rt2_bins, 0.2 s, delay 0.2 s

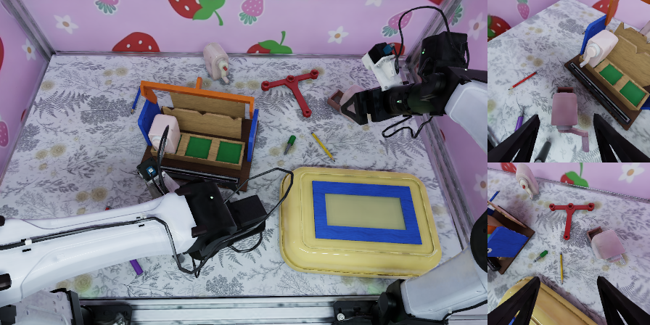R 433 -291 160, 52 37 -77, 40 -90 -16, 80. L 210 124 132, 56 45 -70, 63 -78 1, 73. Camera 0 -3 696, 47 -3 -88, -2 -100 3

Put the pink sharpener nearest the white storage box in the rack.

0 138 111 119 127 116 140 31 128 128 128 128 128 128 44
